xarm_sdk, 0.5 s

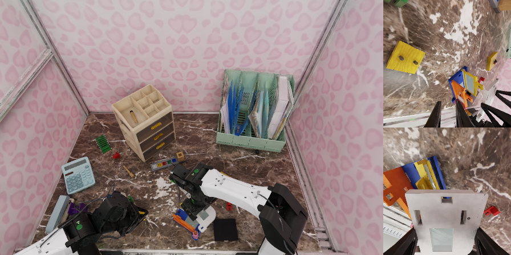R 166 -77 102, -3 -4 -100, 67 -74 1, 76. L 141 134 100, 40 -51 -76, 50 -58 65, 20. Camera -103 -57 912, 63 2 -77, 1 -100 -1
right.set_servo_cartesian([166.3, -76.6, 101.6, 179.2, 3.0, 41.9])
right.set_gripper_position(672)
left.set_servo_cartesian([140.9, 133.8, 100.1, 139.7, 1.2, 39.5])
left.set_gripper_position(181)

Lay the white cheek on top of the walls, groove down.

right.set_servo_cartesian([156.6, -43.9, 116.0, 179.6, 3.0, 54.6])
right.set_gripper_position(553)
left.set_servo_cartesian([142.6, 135.7, 102.1, 139.5, 0.4, 40.2])
left.set_gripper_position(185)
